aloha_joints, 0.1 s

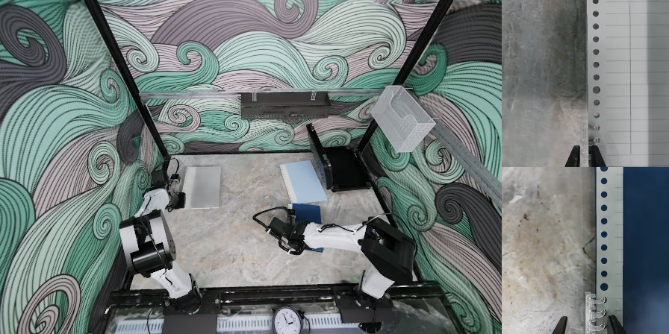R joints 58 100 54 -30 20 65, 227 -61 25, 41 -3 -91, -18 -98 -5, 27. L joints 19 98 65 -33 6 18, 375 418 81, 40 3 -91, 2 -100 -3, 7. Camera -103 95 889, 64 -1 -76, -2 -100 -1
[0.335, 1.710, 1.139, -0.584, 0.102, 0.313, 0.08, 1.006, 1.747, 0.938, -0.528, 0.356, 1.135, 0.29]

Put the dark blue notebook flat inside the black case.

[0.382, 1.823, 1.279, -0.520, 0.136, 0.272, 0.00, 1.006, 1.747, 0.938, -0.528, 0.356, 1.135, 0.30]
